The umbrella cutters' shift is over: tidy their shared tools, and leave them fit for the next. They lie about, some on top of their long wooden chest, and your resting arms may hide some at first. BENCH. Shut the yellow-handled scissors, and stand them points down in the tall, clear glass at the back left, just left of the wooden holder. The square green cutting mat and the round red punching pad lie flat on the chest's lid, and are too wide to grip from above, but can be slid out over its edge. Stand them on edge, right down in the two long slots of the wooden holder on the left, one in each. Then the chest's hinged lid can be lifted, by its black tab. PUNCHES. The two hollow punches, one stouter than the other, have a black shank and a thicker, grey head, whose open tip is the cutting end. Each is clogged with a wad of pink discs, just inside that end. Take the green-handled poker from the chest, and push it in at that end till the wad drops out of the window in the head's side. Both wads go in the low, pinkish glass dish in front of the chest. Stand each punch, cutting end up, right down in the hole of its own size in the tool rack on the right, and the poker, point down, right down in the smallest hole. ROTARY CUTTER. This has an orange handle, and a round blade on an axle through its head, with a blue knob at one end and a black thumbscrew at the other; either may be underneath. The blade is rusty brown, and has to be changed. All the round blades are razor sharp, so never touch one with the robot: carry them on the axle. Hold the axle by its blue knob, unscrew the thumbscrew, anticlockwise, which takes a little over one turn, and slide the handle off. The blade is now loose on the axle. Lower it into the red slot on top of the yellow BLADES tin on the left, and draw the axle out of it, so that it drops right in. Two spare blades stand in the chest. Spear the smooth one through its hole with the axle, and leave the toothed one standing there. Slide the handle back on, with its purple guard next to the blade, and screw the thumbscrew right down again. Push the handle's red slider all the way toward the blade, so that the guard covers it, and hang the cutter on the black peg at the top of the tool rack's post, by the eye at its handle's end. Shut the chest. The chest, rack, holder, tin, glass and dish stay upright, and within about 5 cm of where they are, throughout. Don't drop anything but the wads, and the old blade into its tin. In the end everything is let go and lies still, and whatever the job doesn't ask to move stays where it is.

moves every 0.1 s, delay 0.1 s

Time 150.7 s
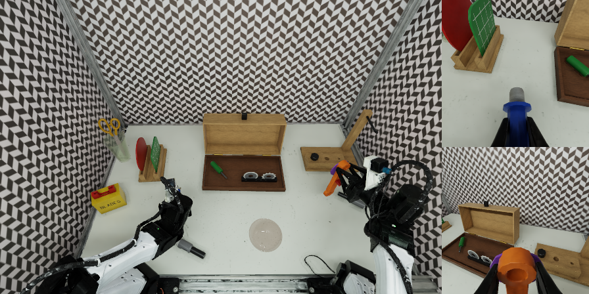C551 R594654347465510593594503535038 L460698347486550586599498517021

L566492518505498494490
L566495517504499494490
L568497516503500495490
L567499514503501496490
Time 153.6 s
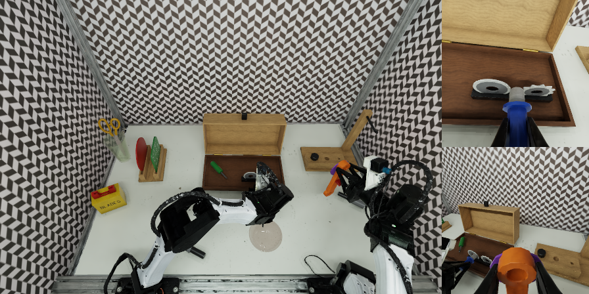C551 R594654347465510593594504535038 L538703362508551586599488499021

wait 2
L501499501500500497490
L501498503501500493490
L496501502501500491490
L491504501501500489490
L484511497500501491490
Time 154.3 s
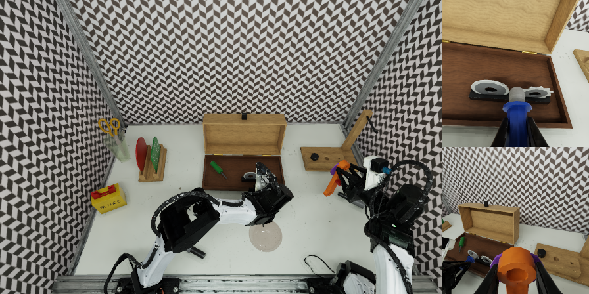C551 R594654347465510593594504535038 L538704362509550586599484499021

L480508499499501490490
L482502503500500490490
L486496506500500489490
L493492506501501491490
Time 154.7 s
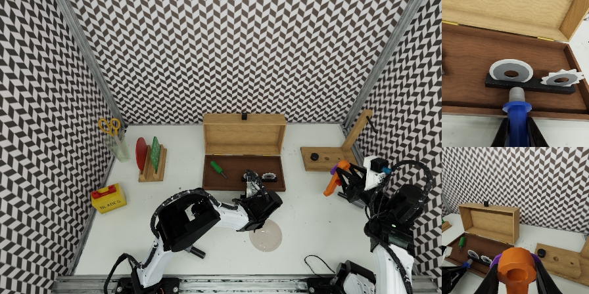C551 R594654347465510593594504535038 L531712361508551585599483501021

L496494506500501493490
L498494504500502494490
L499494504500502495490
L499494503500502496490
